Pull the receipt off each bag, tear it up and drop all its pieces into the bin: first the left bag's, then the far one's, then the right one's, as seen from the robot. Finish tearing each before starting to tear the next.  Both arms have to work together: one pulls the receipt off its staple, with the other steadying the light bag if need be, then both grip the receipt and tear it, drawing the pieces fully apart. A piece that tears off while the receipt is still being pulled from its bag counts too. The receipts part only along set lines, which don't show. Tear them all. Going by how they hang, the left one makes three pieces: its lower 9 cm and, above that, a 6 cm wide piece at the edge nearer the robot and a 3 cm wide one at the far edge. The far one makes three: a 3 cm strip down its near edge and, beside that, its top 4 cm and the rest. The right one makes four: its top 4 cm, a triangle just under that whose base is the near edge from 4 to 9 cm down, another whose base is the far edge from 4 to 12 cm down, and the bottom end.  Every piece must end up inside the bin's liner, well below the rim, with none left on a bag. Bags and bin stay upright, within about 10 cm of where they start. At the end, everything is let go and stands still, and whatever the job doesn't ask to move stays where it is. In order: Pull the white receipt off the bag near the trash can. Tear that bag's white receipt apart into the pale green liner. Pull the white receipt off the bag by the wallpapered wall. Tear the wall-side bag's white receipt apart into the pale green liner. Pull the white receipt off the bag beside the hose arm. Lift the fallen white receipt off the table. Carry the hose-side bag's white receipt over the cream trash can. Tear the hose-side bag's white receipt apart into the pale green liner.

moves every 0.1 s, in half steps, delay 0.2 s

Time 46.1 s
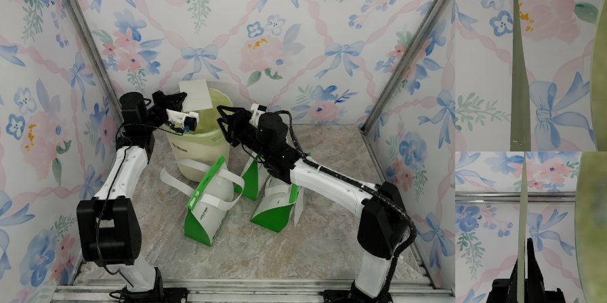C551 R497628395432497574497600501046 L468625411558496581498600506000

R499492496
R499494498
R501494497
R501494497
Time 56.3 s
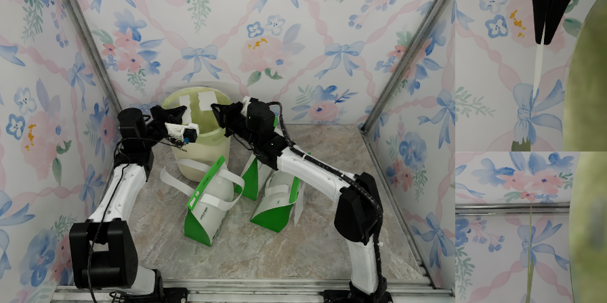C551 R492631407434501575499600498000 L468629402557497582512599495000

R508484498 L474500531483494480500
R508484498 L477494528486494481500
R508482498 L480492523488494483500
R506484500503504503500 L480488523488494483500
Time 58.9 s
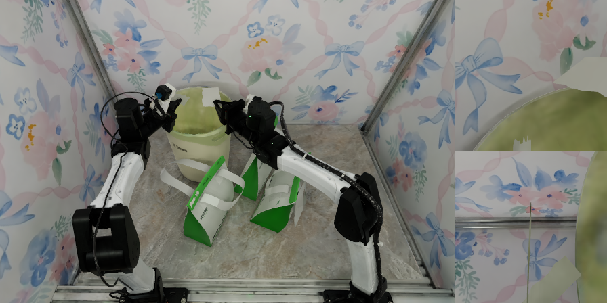C551 R494629409438499579497600500000 L463628408551502586580535452000

R499500498500500500540 L502500499500502500524
R499500498500500500540 L502500499500502500524
R499500498500500500532 L500500500500500500517
R499502498500500500507
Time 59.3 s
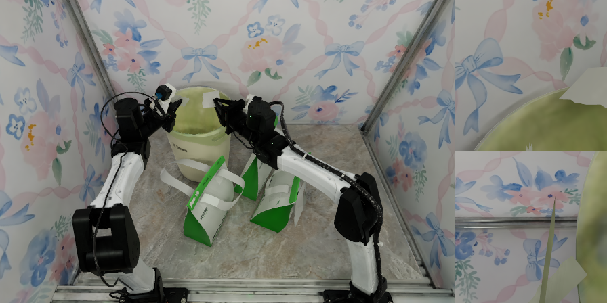C551 R494629409438499579497600500039 L463628408551502586580536452024

R500500500
hold
hold
hold
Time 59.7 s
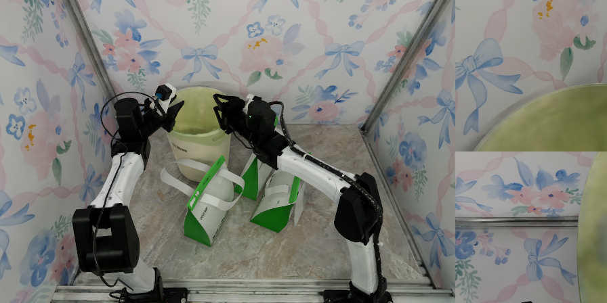C551 R494629409438498579497600500046 L463628408551502586580536452024

R517482488497494499500 L518502476492498496500
R537462476495490497500 L533506452487494492500
R553442467492488496500 L552508431482492489500
R561430460492484496500 L564508415483492486500
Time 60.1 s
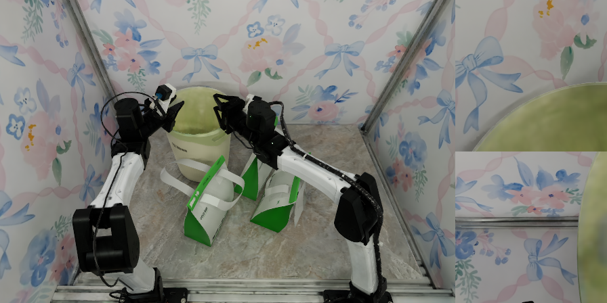C551 R494627408437499578497600500046 L462630408549504587582534453024

R565436465492486496500 L562508418483492486500
R558452470490484495500 L557522426481490485500
R551462469489484493500 L553534433479490486500
R549460468489482493500 L553540433479490486500
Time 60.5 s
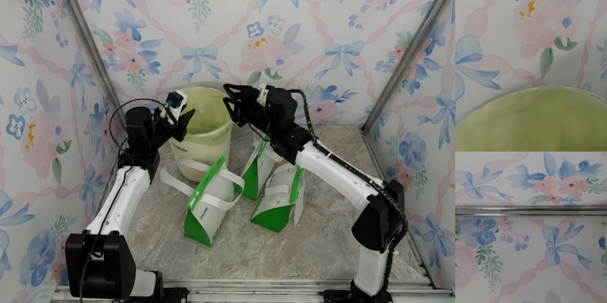C551 R504612401433497574496600501046 L474628395548506587583527452024

R554452464490482495500 L551538434481490485500
R558444459492482496500 L550532432483490486500
R561444454492482496500 L546528433485490486500
R561448454492482496500 L545526436485488486500
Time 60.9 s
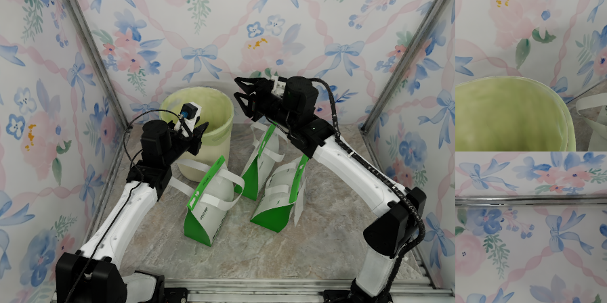C551 R511604397428500570498600499046 L485633385547512587585519451024

R560456458490482495500 L542528439485488486500
R558466463487482493500 L540528439487490485500
R549480474487484493500 L539532442487490485500
R541492483488486495500 L539532442487490485500
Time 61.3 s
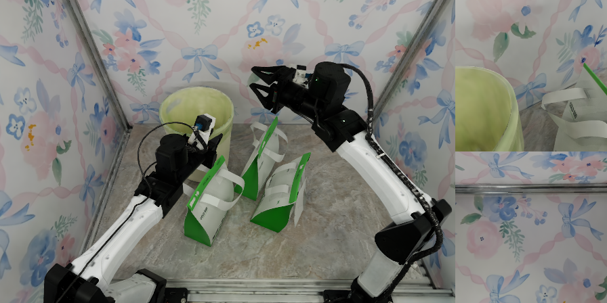C551 R521592392424499565498600499046 L495635375547514587587512451024

R524508490488490495500 L542534445487490485500
R511514495490492495500 L542538447485490486500
R505512494491494497500 L540540448486490483500
R505506496493496498500 L538536448488490481500
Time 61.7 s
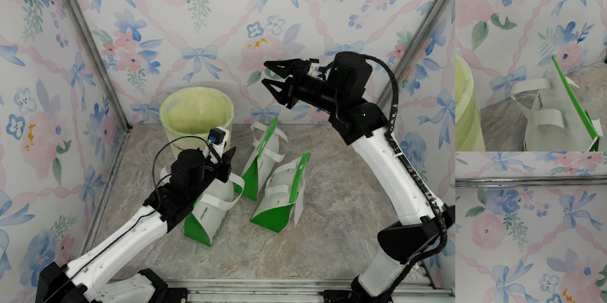C551 R526591390422502562499600496046 L504640365548517586587505451024

R506508500496496499500 L539540450490490480500
R507508502 L542540453490490480500
R505506503 L543546455490490480500
R503506503 L543554455488492483500
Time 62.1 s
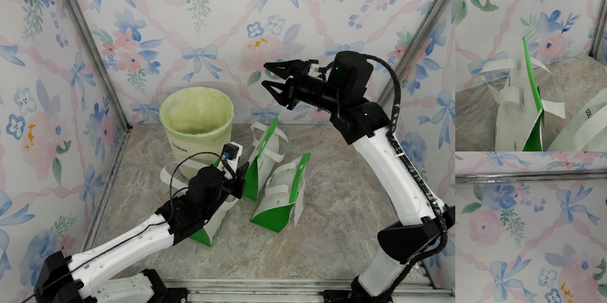C551 R526590389420503560500600495046 L513645356548519585587497451024

R501504502 L538556453488492483500
L537552451490492482500
L536548447490492480500
L537548444491492478500
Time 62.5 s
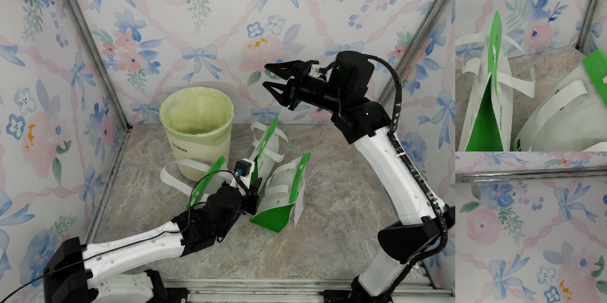C551 R526591389420504560500600494046 L522654348549522584587490452024

L536544441490492476500
L535542439490492476500
L534536441490492474500
L533534444490492474500
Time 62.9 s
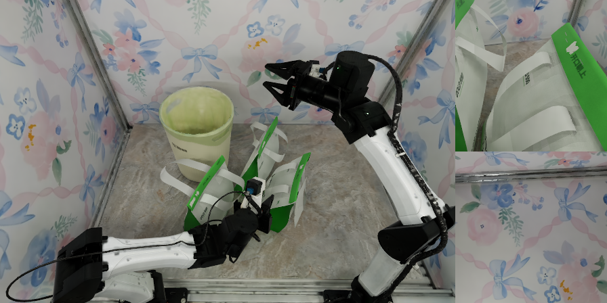C551 R526591389420504560500600494046 L531661337551523583586482452024

L516524464493492479500
L513524467495492483500
L509522470495494485500
L512526465493496485500
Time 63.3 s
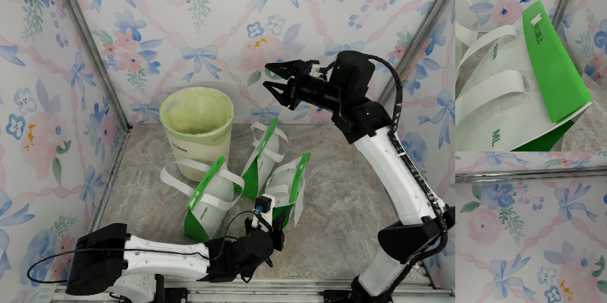C551 R526591389420504560500600494046 L537665330552521583585473454024

L508524470495498489500
L503518476495498491500
L502516479498498492500
L503516476498500494500
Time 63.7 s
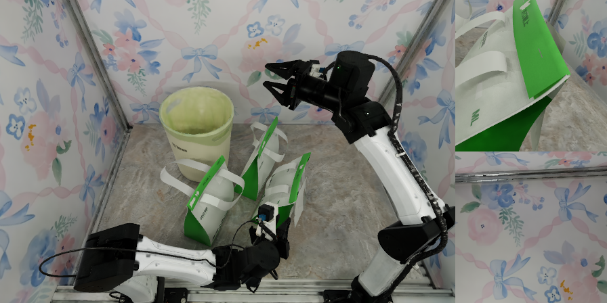C551 R526591389420504560500600494046 L540667326553521582583468455024

L504518478
L502516479497500497500
L502516480
L504514478497500497500
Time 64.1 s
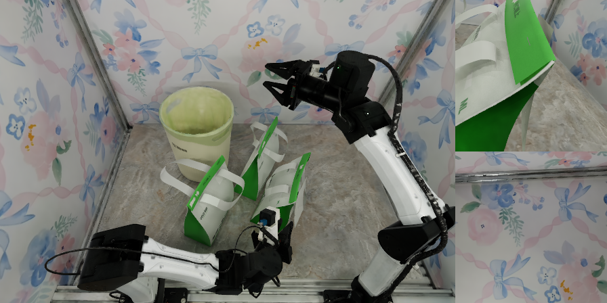C551 R526591389420504560500600494046 L541669323554520582582466455024

L501510483
L498506488
L498502492
L498502494
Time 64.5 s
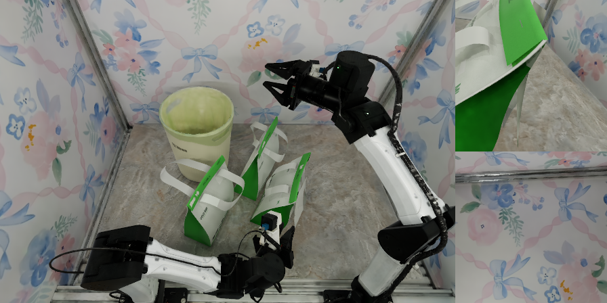C551 R526591389420504560500600494046 L542670321554521582582465455024

L498502494
L498502494
L498502494
L497504497
L497504499
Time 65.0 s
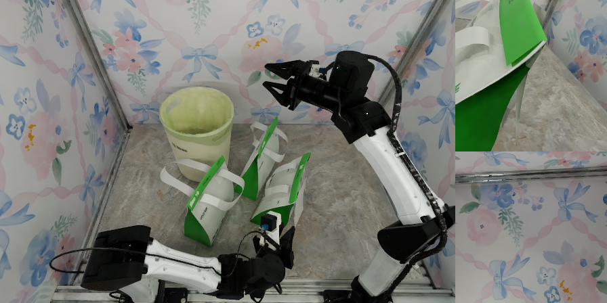C551 R526591389420504560500600494046 L542670321554520582582464455024

L496506499
L497506499
L497506499
L497506499
L498506501
L498504501
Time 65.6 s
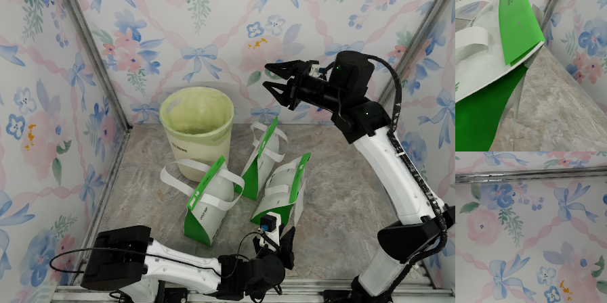C551 R526591389420504560500600494046 L542670320554520582582464455024

hold
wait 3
L516524510496502508500
L531546520494504514500
L547566529491504519500
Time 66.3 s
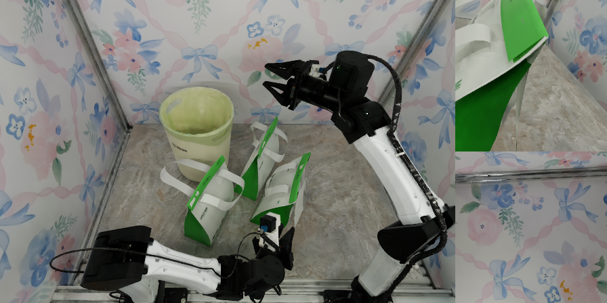C551 R526591389420504560500600494046 L542671320554520582582464455024

L554566538490504522500
L554540540491502511500
L554522538492502502500
L543508539501498496500
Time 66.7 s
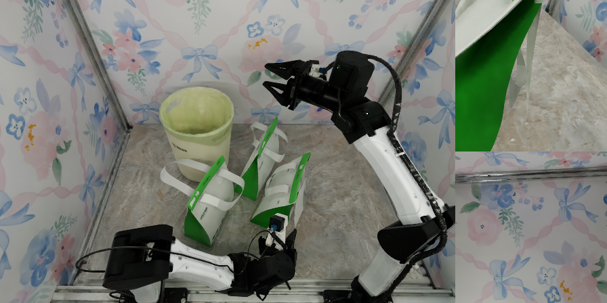C551 R526591389420504560500600494046 L548683325551530581586473456024

L536500543508494493500
L528498537512494492500
L527494533512496492500
L520480525510496491500
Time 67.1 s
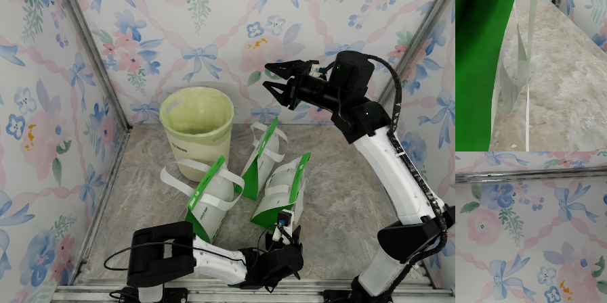C551 R526591389420504560500600494046 L552689330548531582587475458024

L514472519505496490500
L511468515505498490477
L509472514504498492477
L509474514504498492491
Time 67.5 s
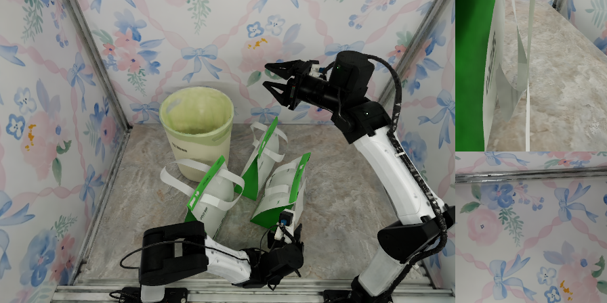C551 R526591389420504560500600494046 L553689332549528583587474458010

L508476512503498495500
L508476512503498495500
L507478510502498493500
L506490506
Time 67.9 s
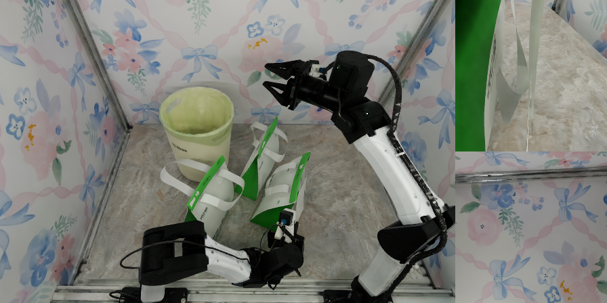C551 R526591389420504560500600494046 L553689332548527583587474458000

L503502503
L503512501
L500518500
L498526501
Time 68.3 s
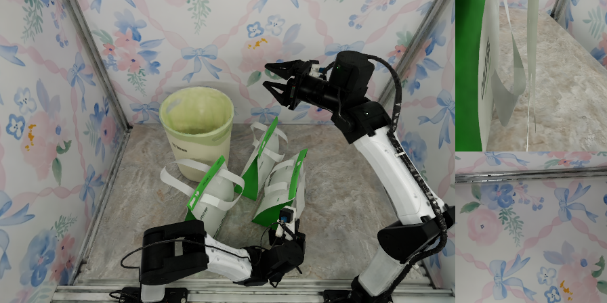C551 R526591389420504560500600494046 L554687333549525584586472458000

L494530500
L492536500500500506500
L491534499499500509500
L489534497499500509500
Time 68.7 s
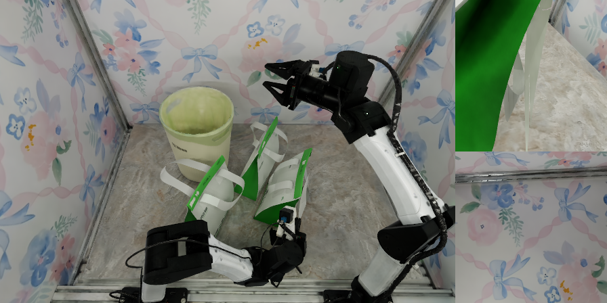C551 R526591389420504560500600494046 L555687334549523584585469458000

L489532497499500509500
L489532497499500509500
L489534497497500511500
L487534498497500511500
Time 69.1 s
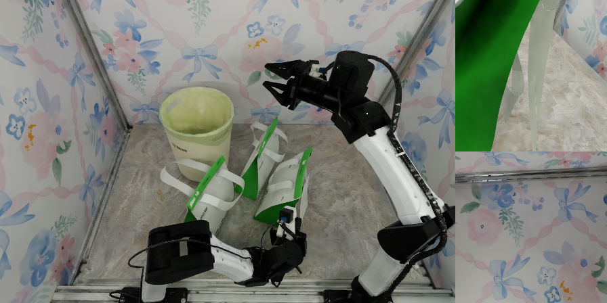C551 R526591389420504560500600494046 L556687334550522584585469458000

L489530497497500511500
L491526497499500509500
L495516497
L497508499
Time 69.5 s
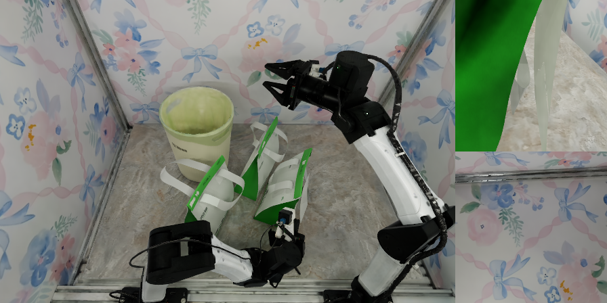C551 R526591389420504560500600494046 L554690334549525584586472458000

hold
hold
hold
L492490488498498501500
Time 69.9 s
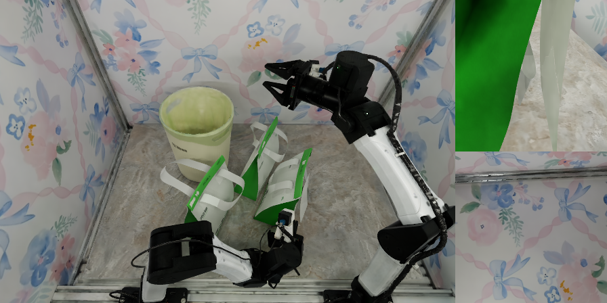C551 R526591389420504560500600494046 L554691333548526584587473458000

L485486478
L482482476
L497460478498496494528
L514440485496494489528
L522438491496494487519
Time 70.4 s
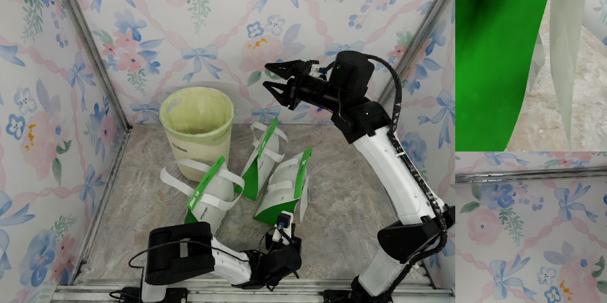C551 R526591389420504560500600494046 L551693332546529584588476460009

L525438494498494486500
L515450495498496488500
L509460495500498492500
L506464494500500492500
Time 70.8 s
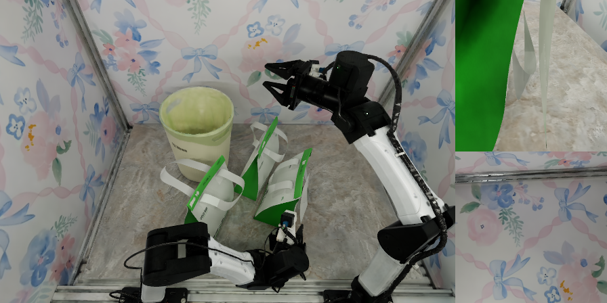C551 R526591389420504560500600494046 L554690331544529585589474463028

L508460493501500489500
L509458495500500487500
L509456495500500487500
L509460495501500489500
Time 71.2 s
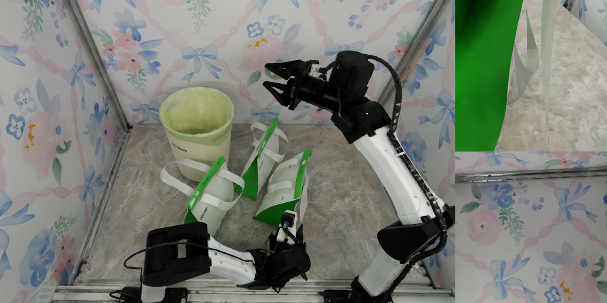C551 R526591389420504560500600494046 L554690331543530585590475463028

L507470496501500491500
L504488499
hold
hold
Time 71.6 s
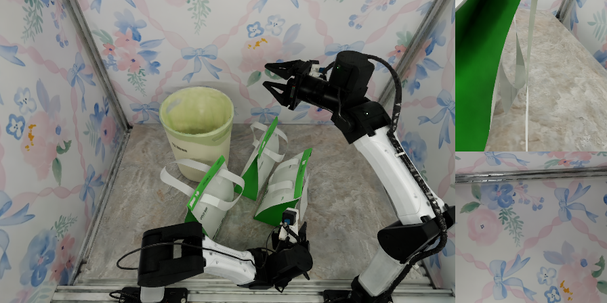C551 R526591389420504560500600494046 L555685330545527585588471463028

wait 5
L500504500
L500504500
L498506501
L498506501
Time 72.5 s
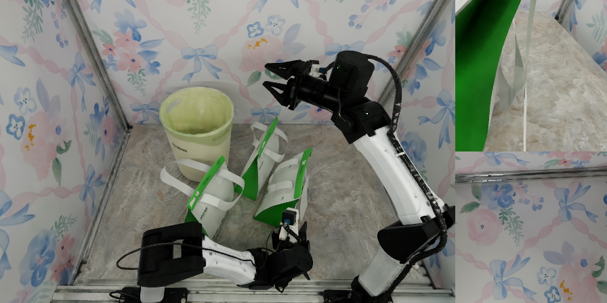C551 R526591389420504560500600494046 L555684330545527585588470463028

L515512516
L528518529501502502500
L531518526
L525516532
L520508531
L518502526
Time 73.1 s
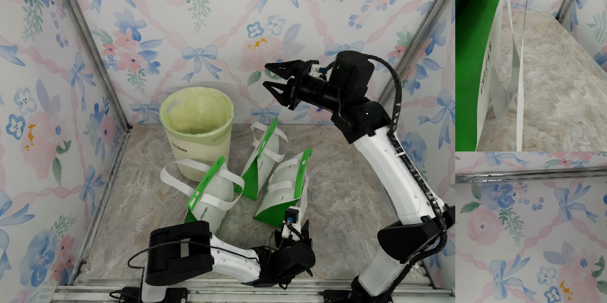C551 R526591389420504560500600494046 L558687334544527585588470464028

L512502517
L507504508499504503500
L506504505499502503473
L504504505499502503473
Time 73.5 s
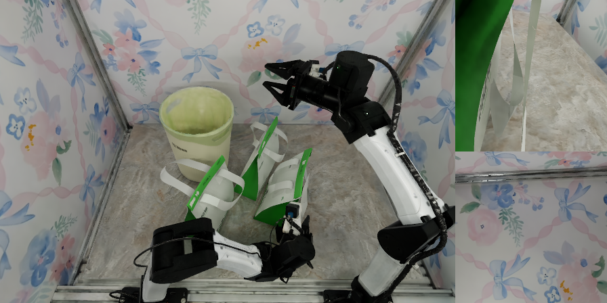C551 R526591389420504560500600494046 L559686336545527585588469463028

L504504505499502503489
L504504505
L504504505
L504504505
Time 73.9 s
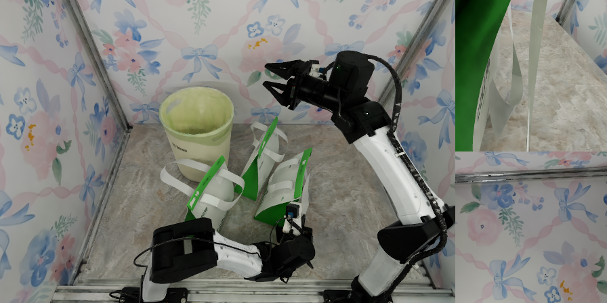C551 R526591389420504560500600494046 L559686336545527585588469463000

L504512505
L501518504
L501524502
L500528500
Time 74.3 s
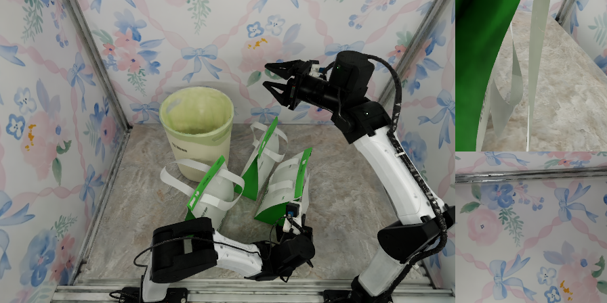C551 R526591389420504560500600494046 L559687337545527585588469463000

L498532501
L496534499
L494538500500502506500
L493536498500502508500
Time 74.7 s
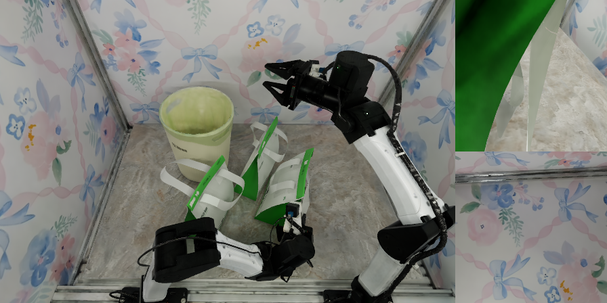C551 R526591389420504560500600494046 L560687337545526585587468463000

L491536499499502509500
L489536497499502511500
L489536497499502511500
L489536497499502511500
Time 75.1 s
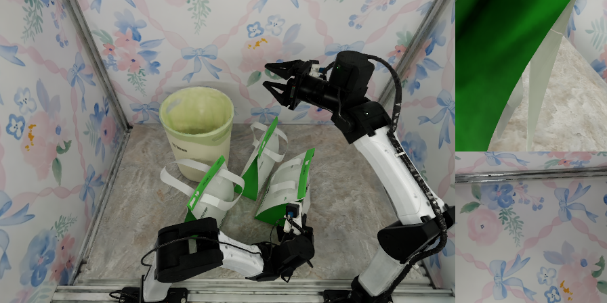C551 R526591389420504560500600494046 L560687337546525585587467463000

L489534497499502511500
L491532499499502511500
L493520498498500507500
hold
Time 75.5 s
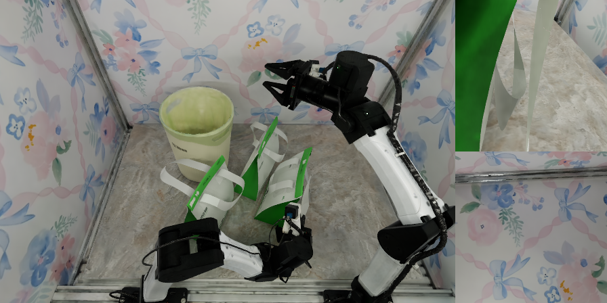C551 R526591389420504560500600494046 L559692337545527585588470463000

L500490500
L502488499
L503488501
L501488502
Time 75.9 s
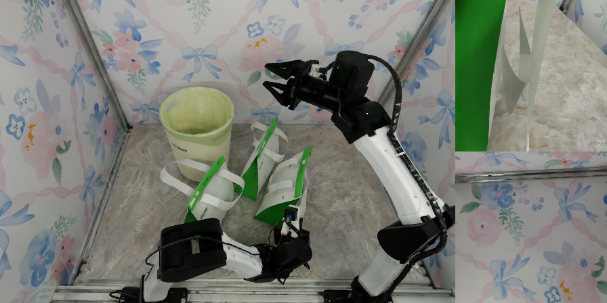C551 R526591389420504560500600494046 L559693337545529585588471463000

L503488501
L503488501
L503488501
L503488501
L503488501
L509490489503500503500
L518492478503498510500
L516466476505500511500
L511444476508502512500
L500428481511504515500
L496408487514504517500
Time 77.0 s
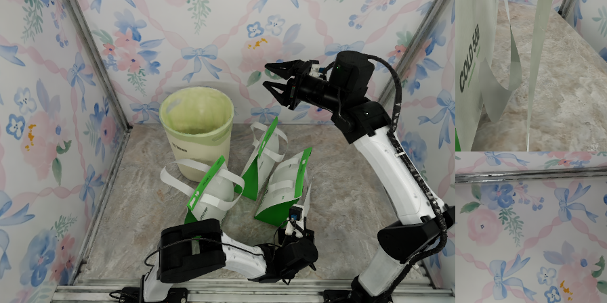C551 R526591389420504560500600494046 L561689335544528585589474463000

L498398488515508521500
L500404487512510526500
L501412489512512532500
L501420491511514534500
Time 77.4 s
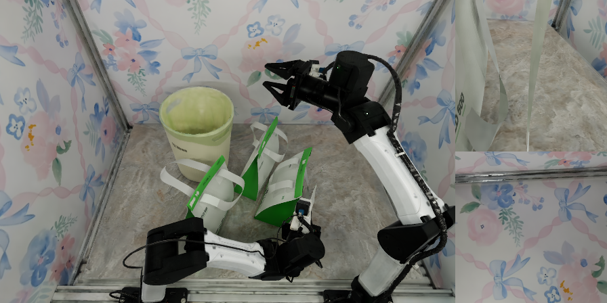C551 R526591389420504560500600494046 L561673335544525586589480460000

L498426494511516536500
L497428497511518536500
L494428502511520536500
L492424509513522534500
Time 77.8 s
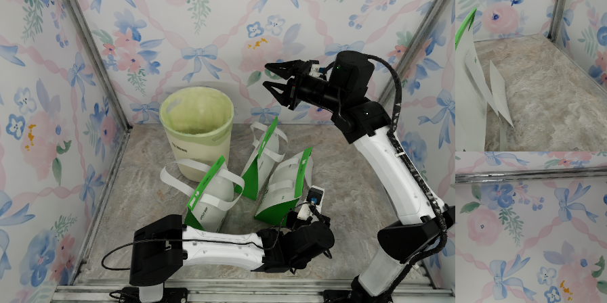C551 R526591389420504560500600494046 L562658335546526585589492455000

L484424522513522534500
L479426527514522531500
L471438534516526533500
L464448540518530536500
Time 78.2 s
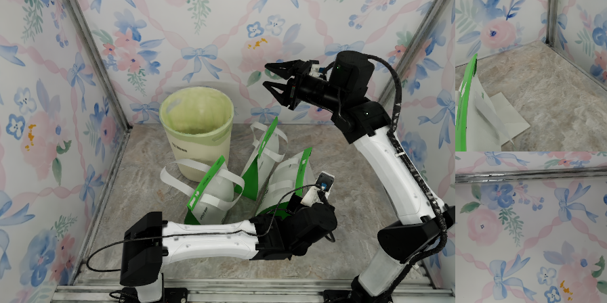C551 R526591389420504560500600494046 L560644339549527583585506448000

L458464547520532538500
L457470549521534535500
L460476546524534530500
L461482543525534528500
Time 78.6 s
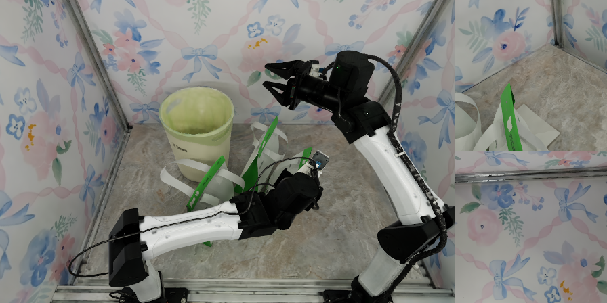C551 R526591389420504560500600494046 L551636349552528581578523442000

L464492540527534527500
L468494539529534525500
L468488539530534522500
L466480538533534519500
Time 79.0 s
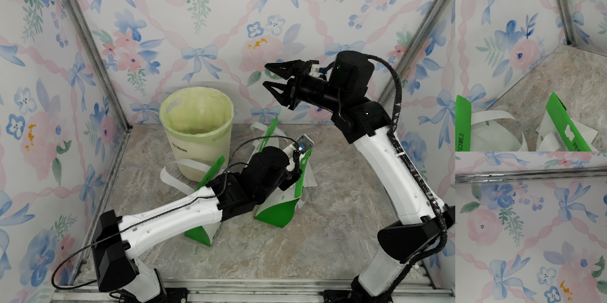C551 R526591389420504560500600494046 L542633360556526579569539438000

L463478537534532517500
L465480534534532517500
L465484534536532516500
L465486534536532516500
